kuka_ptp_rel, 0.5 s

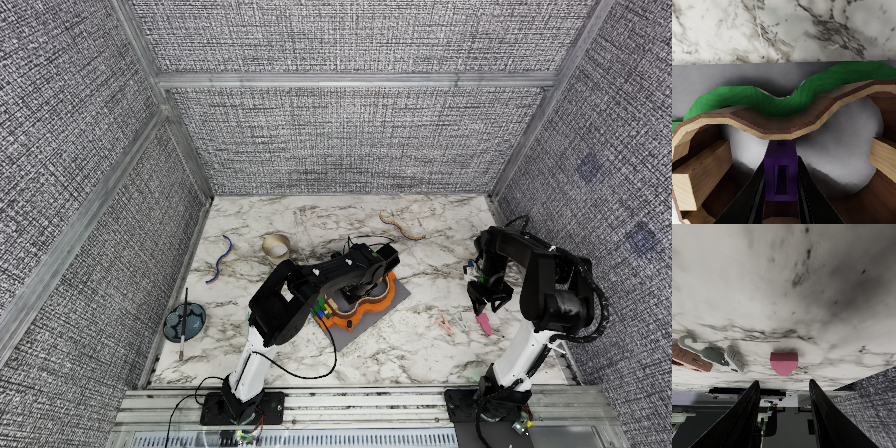R joints -9 108 71 -74 8 -18, 235 -364 47, -39 -7 -92, 17 -99 0, 49. L joints -50 121 92 -60 -15 -86, 293 24 45, 21 16 -97, 58 -81 -1, 26. Camera -127 75 880, 64 -1 -77, -1 -100 0

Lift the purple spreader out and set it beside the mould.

R: PTP_REL {A1 0.01, A2 0.14, A3 0.29, A4 -0.26, A5 0.14, A6 0.23}
R: GRIP(49.8)
L: PTP_REL {A1 0.12, A2 0.11, A3 4.97, A4 -4.93, A5 0.05, A6 -0.36}
L: GRIP(0.2)
